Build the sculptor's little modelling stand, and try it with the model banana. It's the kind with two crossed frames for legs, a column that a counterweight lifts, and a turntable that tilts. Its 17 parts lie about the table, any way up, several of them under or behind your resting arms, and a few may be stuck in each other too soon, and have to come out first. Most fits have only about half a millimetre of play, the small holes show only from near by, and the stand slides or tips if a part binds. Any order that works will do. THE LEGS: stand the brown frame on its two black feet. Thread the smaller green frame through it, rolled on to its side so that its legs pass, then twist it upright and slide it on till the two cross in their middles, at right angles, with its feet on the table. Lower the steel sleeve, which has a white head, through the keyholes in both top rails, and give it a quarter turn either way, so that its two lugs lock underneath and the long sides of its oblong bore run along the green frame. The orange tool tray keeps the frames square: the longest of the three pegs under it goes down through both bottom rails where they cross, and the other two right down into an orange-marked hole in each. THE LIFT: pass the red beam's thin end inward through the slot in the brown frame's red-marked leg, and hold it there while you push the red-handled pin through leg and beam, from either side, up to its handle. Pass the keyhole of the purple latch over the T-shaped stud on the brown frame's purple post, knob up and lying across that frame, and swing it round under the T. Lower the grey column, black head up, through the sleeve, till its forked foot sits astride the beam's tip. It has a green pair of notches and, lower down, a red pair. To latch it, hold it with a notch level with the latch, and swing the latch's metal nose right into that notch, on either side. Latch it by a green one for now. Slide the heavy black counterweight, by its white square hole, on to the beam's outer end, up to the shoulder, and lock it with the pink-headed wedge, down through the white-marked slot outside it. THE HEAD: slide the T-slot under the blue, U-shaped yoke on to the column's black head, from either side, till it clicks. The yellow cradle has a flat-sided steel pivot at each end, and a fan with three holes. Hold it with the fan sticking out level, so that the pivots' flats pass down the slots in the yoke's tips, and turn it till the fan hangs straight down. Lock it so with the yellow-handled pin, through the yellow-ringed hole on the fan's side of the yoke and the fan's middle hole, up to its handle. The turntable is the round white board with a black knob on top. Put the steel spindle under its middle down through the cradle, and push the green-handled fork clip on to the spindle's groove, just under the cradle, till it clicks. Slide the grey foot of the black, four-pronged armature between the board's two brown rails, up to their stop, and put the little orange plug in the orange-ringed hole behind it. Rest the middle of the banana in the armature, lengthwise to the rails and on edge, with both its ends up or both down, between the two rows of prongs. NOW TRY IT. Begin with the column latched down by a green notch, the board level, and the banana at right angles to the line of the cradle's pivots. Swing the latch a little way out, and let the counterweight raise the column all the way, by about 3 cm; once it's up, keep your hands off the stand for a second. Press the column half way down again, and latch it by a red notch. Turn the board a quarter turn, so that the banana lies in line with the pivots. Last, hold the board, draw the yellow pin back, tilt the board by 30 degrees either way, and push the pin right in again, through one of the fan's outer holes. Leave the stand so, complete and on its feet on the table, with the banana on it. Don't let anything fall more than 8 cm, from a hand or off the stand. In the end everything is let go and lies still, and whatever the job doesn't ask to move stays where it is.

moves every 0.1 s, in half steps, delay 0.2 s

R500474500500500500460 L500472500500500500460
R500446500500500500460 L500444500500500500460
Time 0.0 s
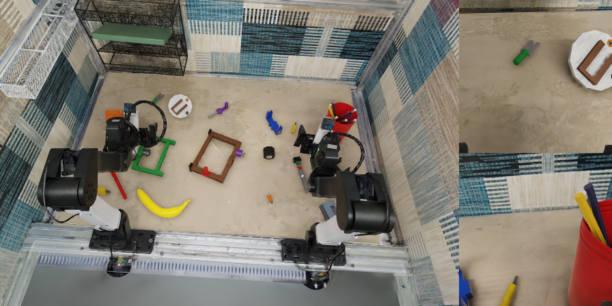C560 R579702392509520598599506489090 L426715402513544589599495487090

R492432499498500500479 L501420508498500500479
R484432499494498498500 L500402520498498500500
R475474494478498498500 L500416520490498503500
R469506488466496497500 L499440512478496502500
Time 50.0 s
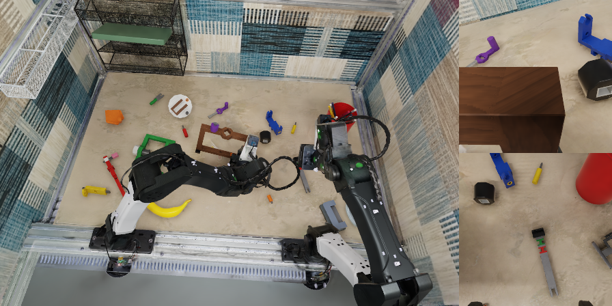C560 R565682355502578562600501495062 L519720379508535593598516486018

L498460504516486477490
L500462504515488485490
L498466502513490489490
L500468502511492491490
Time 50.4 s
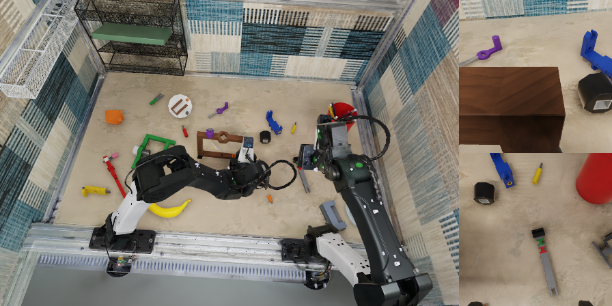C560 R565682355502578562600501495062 L519720379507530595600504492018

L500474500509494493490
L500480500508496495490
L502486500504498498490
L502492502
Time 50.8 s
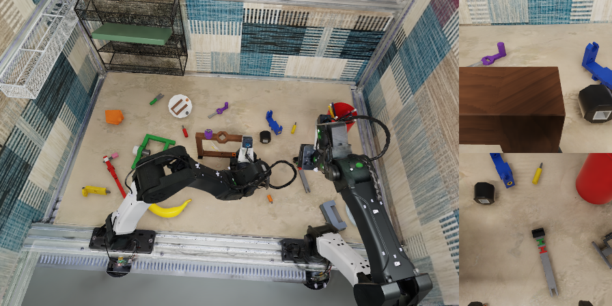C560 R565682355502578562600501495062 L519717379505526596600501495018

L502496500
hold
hold
hold
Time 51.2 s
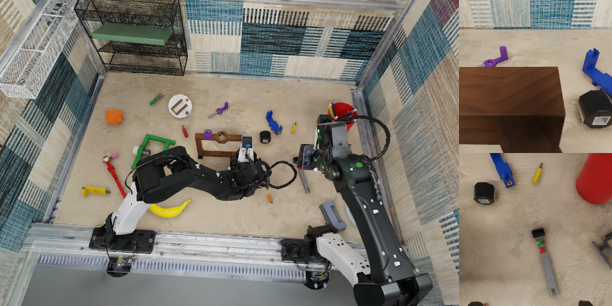C560 R565682355502578562600501495062 L519716379504524597600499496018

hold
hold
hold
L502496502
L502496502
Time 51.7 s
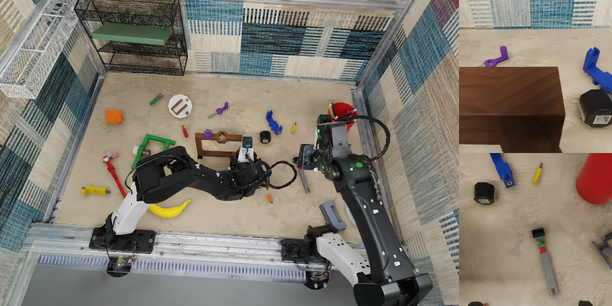C560 R565682355502578562600501495062 L519716379504524597600500496018

L502496502
L504506502
L504514502
L504520502
L502526502
L502530502
L502538502
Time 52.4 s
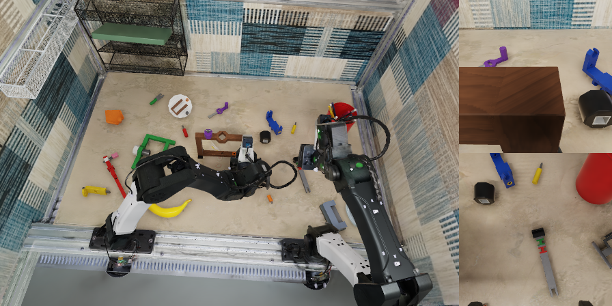C560 R565682355502578562600501495062 L519716379504524597600500496018

L500542502
L500540500
L500534500
L500528500
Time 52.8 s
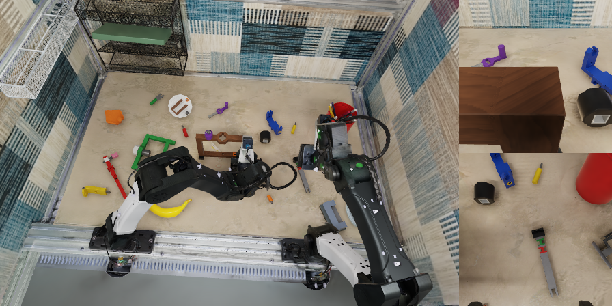C560 R565682355502578562600501495062 L519718379504524597600499496018

L498526500
L498526500
L498528500
L498528500
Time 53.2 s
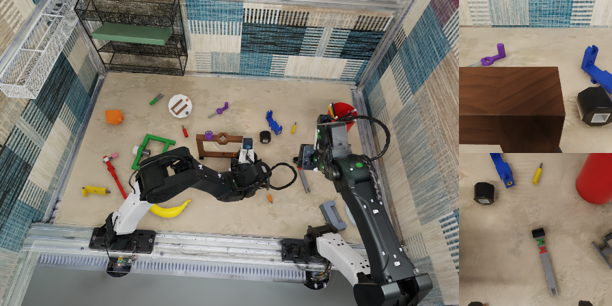C560 R565682355502578562600501495062 L519718380504524597600499496018

L498524498
L498516498
L498506498
L496504500
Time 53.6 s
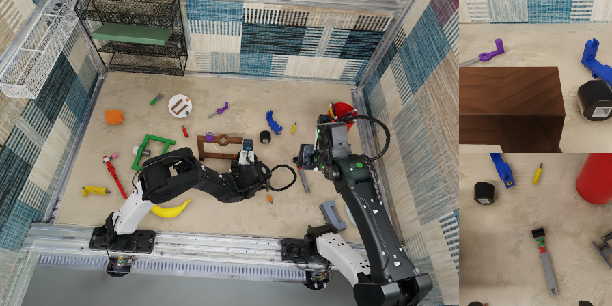C560 R565682355502578562600501495062 L520721379504524597600500496018

L496506498
L496506498
L498504498
hold
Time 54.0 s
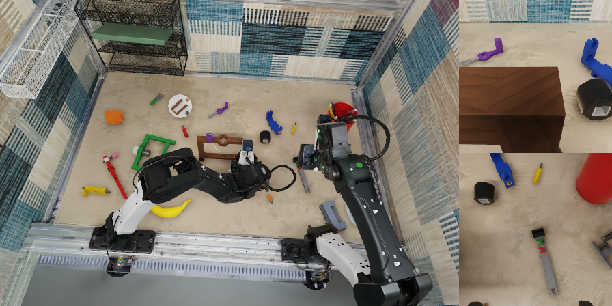C560 R565682355502578562600501495062 L520721379505524597600499495018

hold
L500500500500500500521
L500498500500500500521
L500498500500500498518
L500498498
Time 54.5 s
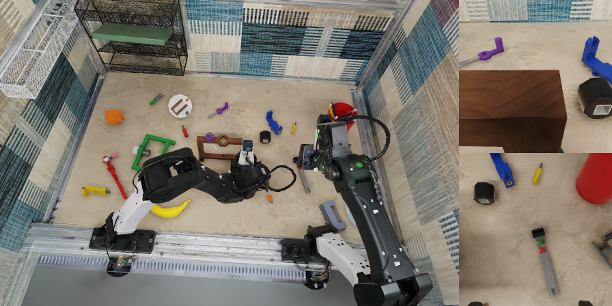C560 R565682355502578562600501495062 L520721379505524597600500495028

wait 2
L499494488
L500490478
L499486468
L499482464
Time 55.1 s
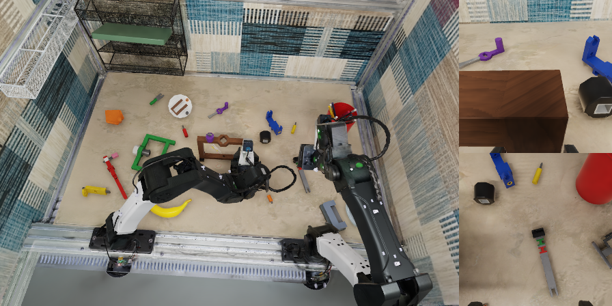C560 R565682355502578562600501495062 L519721379505524597600501495037

L497478468
L494472476502498494500
L494468480501496492500
L495468482501496492500
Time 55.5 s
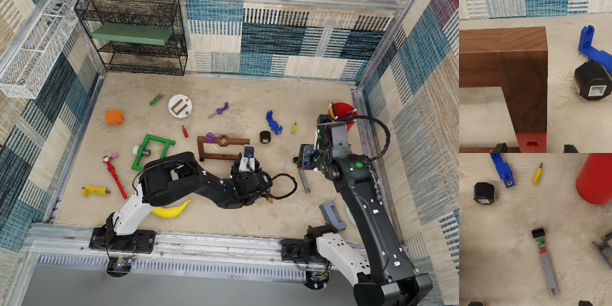C560 R565682355502578562600501495062 L520723374505525597600503494037

L496470480501496492500
L496470480501498492500
L497472484502498494500
L495474490502498494500
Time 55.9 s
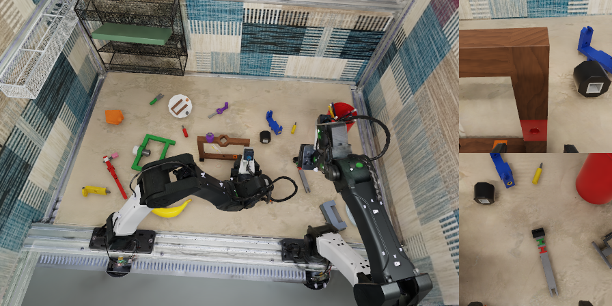C560 R565682355502578562600501495062 L519721371505525597600502495037

L496474496502498494500
L496476498502498494500
L498476498501498492500
L498474498501498492500
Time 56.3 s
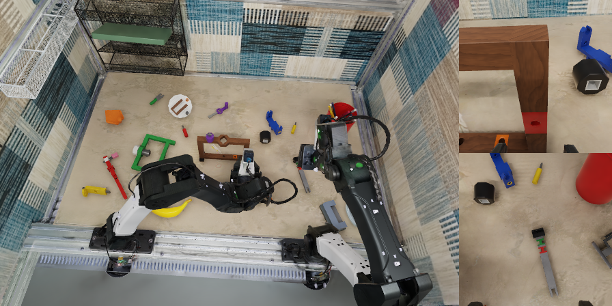C560 R565682355502578562600501495062 L519721370505525597600502494037

L500478498502498494500
L500486498
hold
hold
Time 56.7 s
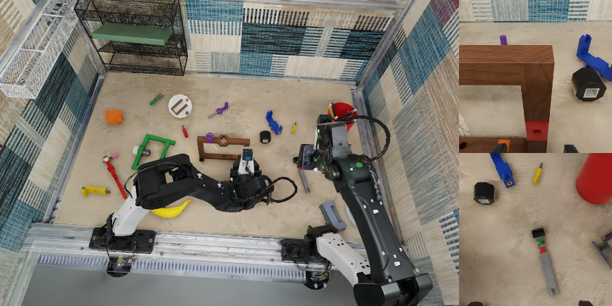C560 R565682355502578562600501495062 L519718370505524597600499495037

hold
hold
hold
L498462480
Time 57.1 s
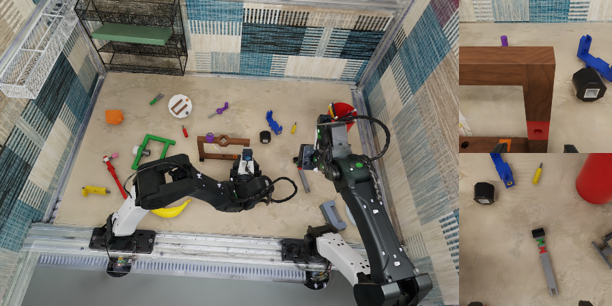C560 R565682355502578562600501495062 L519718369504524597600499496037

L497422460502502498500
L491388461500502496500
L484376473498500496500
L469394511492494501500
L459416535484490505500
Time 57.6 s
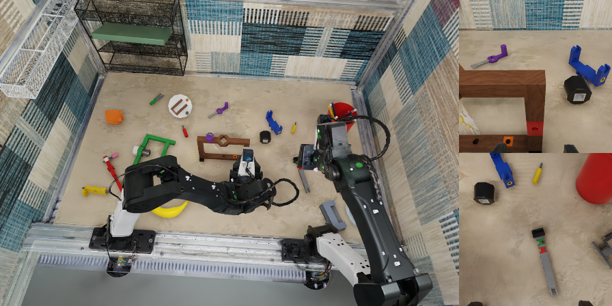C560 R565682355502578562600501495062 L519706363508524597600497493037

L445438561477486508500
L436450577471486508500
L434468576466486507500
L435484567464488505500
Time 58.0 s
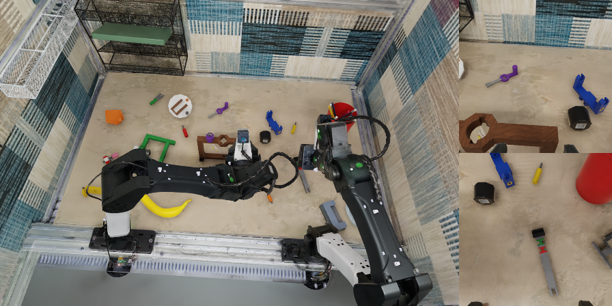C560 R565682355502578562600501495062 L514689369502528596600494500037

L440494557464490501500
L459504535470496502500
L455506536470494498500
L449504538469492494500
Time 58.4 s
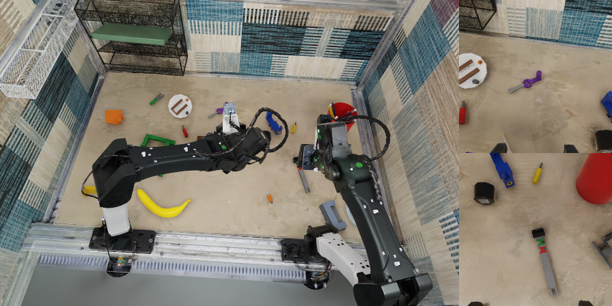C560 R565682355502578562600501495062 L503684381492541591599495511037

L440500549469488490500
L430502554467484489500
L432506548465482487500
L441510537467486487500
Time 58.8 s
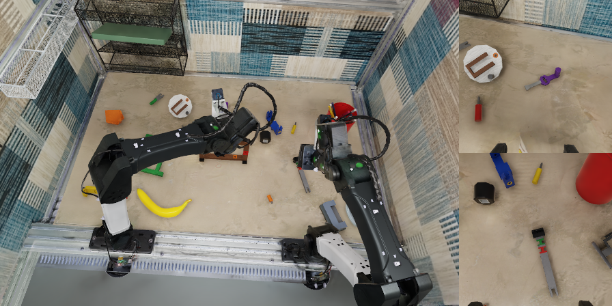C560 R565682355502578562600501495062 L494684389487552584598495519037

L440520531465484487500
L436536529463484487500
L446536524467486487500
L444546523465484485500
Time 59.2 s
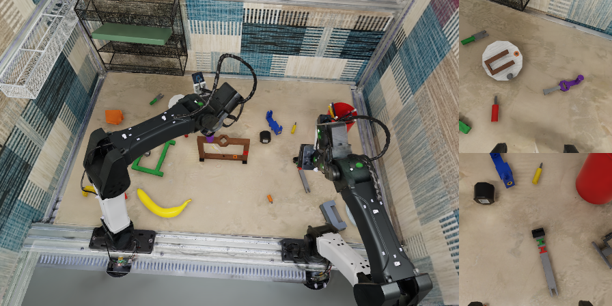C560 R565682355502578562600501495062 L482681396482563575595491530037

L441552521461482483500
L457546517467484485500
L451550516467482483500
L447556512464480479500
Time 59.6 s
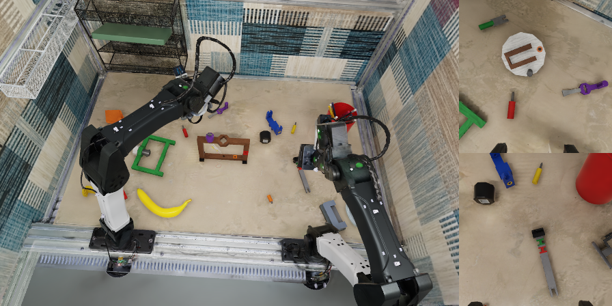C560 R565682355502578562600501495062 L471683400480574564590488543037

L463548509469484482500
L455550510468480480500
L456554506466478477500
L448560502464474473500
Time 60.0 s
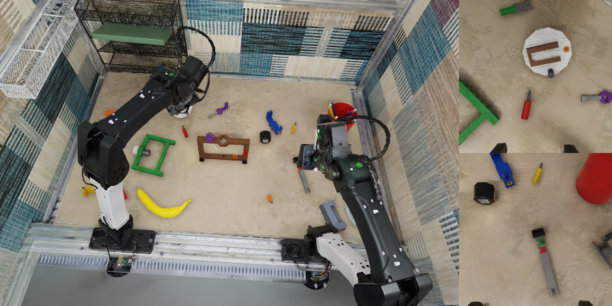C560 R565682355502578562600501495062 L461687403479583552583487555037

L438564503462468471500
L444568496461468469500
L453568494463468467500
L461570489463468467500
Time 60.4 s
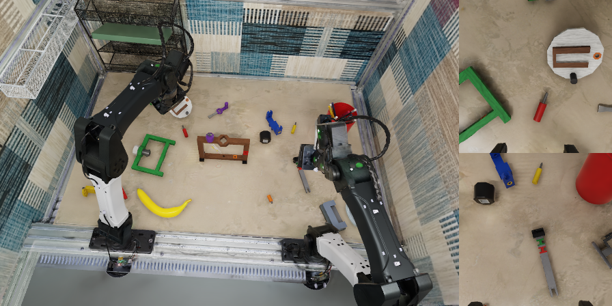C560 R565682355502578562600501495062 L451693404482591537571486569037

L463572487465466465500
L467574483465464465500
L468576478465464465500
L476582470463466467500
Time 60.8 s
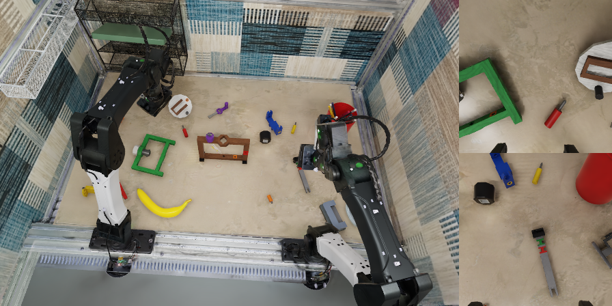C560 R565682355502578562600501495062 L442700404491597522555487582037

L483582467465470469500
L491574469468474472500
L498562474474478476500
L500554480478482480500
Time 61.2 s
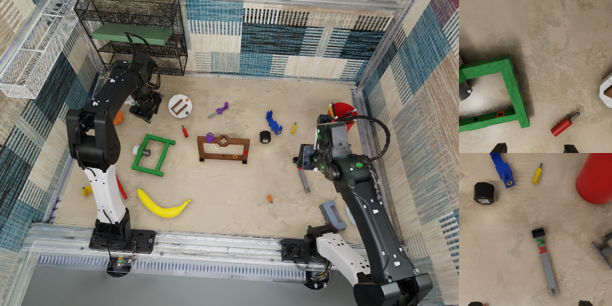C560 R565682355502578562600501495062 L436708401501600509538491592037

L502550480481484483500
L501548482481486485500
L501546484481488487500
L499546484481488487500
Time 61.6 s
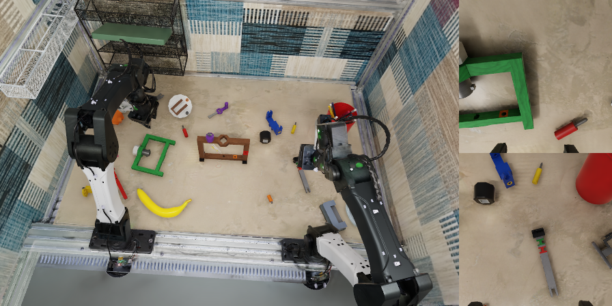C560 R565682355502578562600501495062 L435712399508600505530493595037

L499546482481488487500
L499544482483490487500
L501538484485492489500
L501532488487494491500
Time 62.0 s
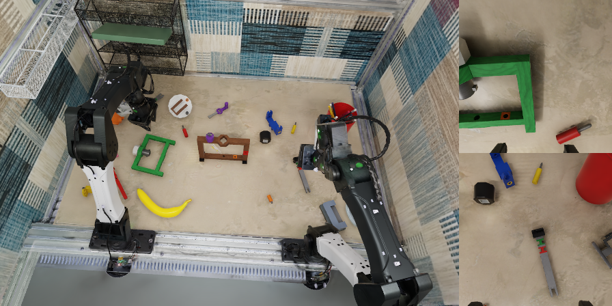C560 R565682355502578562600501495062 L434714398510599502525496597037

L503528490487496493500
L503528490487496493500
L501528490487496493500
L503528490487496493500
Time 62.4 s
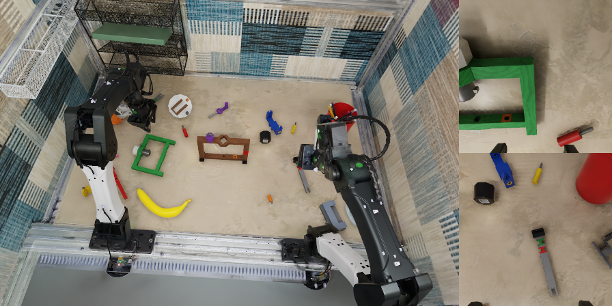C560 R565682355502578562600501495062 L434715398511599501524496597037

L501522490490498495500
L501512490492498497500
L501504492
L502500494
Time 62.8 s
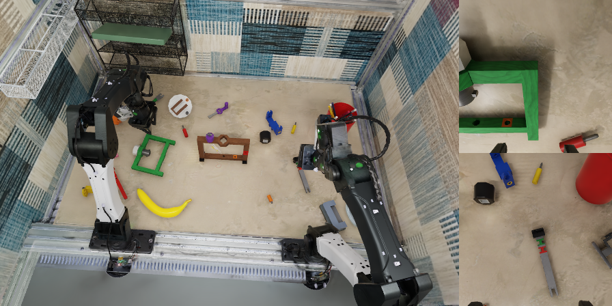C560 R565682355502578562600501495062 L434718397514599497522499598037

L500502496
hold
hold
hold
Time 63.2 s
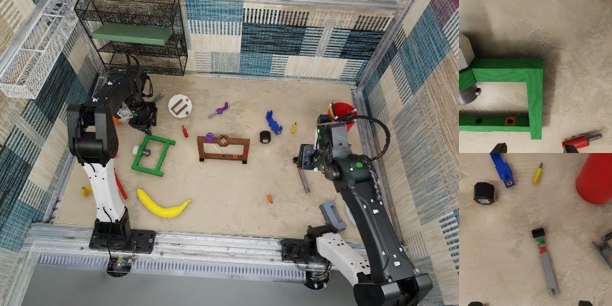C560 R565682355502578562600501495062 L434719397515599496522501598037

hold
L504524500
L510544499500500498500
L510550499
L512548505
L515538511506502498500
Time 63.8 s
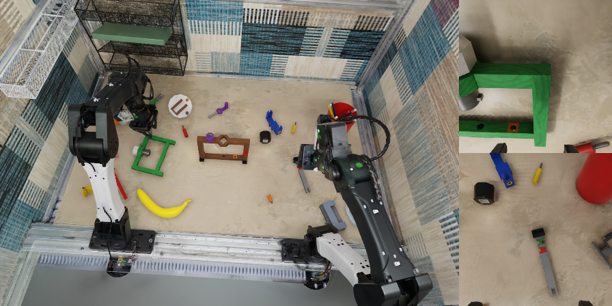C560 R565682355502578562600501495062 L434722395515599493521503598037

L517534511508504497500
L515530509508504497500
L513524509506502498500
L513520509506502498500
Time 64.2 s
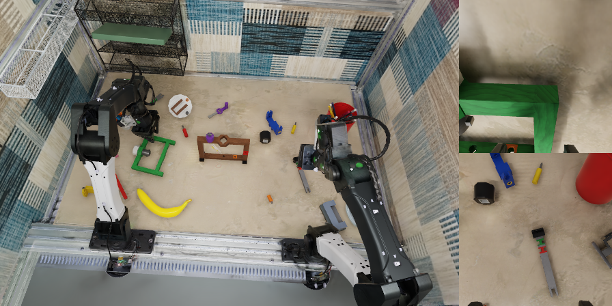C560 R565682355502578562600501495062 L434729395515599493521504598037

L515520509506502498500
L514520505
L514522505
L514518505
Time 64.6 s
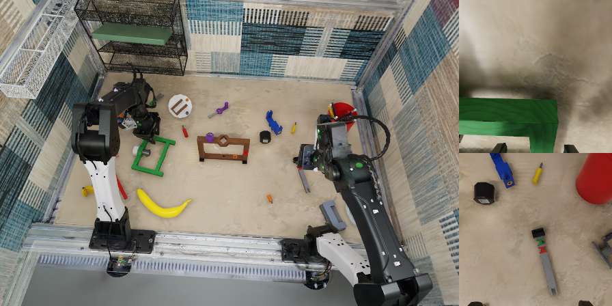C560 R565682355502578562600501495062 L435732395516599494521502598037

L512512505
L510506505
L510504505
L510504503
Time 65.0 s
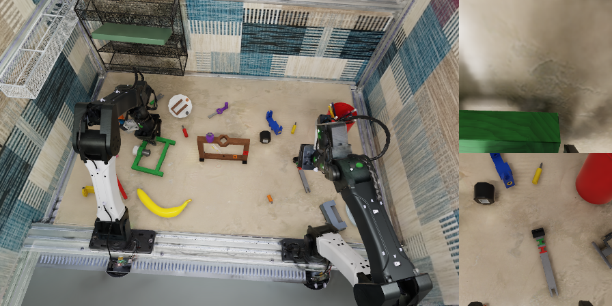C560 R565682355502578562600501495062 L435734395516599495521502598037

L508504501
L506502500
hold
hold
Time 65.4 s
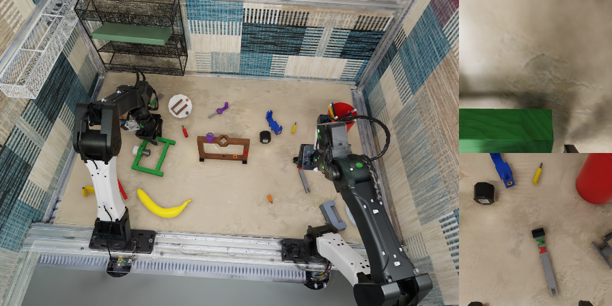C560 R565682355502578562600501495062 L436734395516599496522501598037

L500500500500500500462
L500500500500500500462
L500500500498500502484
L500500500498500500487
